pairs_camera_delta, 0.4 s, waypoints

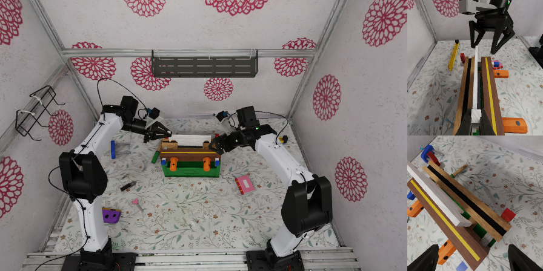R 61 28 838, -60 15 79, 71 -36 61, 83. L -142 -8 825, 93 24 27, -2 79 -62, 10. Camera 881, -1 -64 -77

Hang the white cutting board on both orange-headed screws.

R: position x=+0 y=+0 z=+0 rotation rx=-0.1 ry=+0.0 rz=+0.0 | L: position x=-1 y=+11 z=+17 rotation rx=+0.4 ry=-0.7 rz=+0.1 grip=-10
